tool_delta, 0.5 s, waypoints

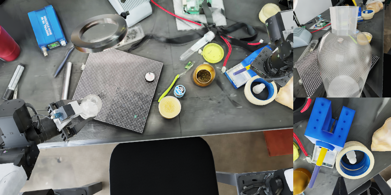R 348 713 264, 10 99 11, 76 -1 -64, 0. L -167 694 152, 77 38 51, 48 16 -86, 50. Camera 820, 0 97 26, 100 0 0

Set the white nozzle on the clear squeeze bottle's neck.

R499506506502501492532 L498500501500499499494
